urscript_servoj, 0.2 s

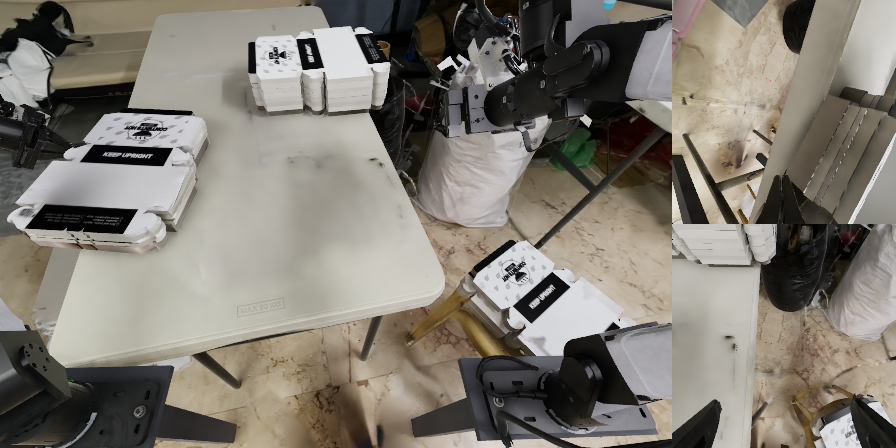R joints 10 82 56 -21 0 0, 391 -241 155, 68 12 -72, 18 -98 0, 91. L joints 36 158 143 -80 45 5, 473 512 21, 36 -59 -72, 40 -60 69, 0. Camera -44 -9 460, 59 -3 -81, -3 -100 2
servoj([0.1679, 1.4278, 0.9861, -0.3735, -0.0014, -0.0085]) # right
rq_move(3) # right
servoj([0.6318, 2.7554, 2.5027, -1.4031, 0.7793, 0.0828]) # left
rq_move(255) # left

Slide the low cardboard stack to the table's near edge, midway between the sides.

rq_move(1) # right
servoj([0.6280, 2.7688, 2.5069, -1.4104, 0.7799, 0.0917]) # left
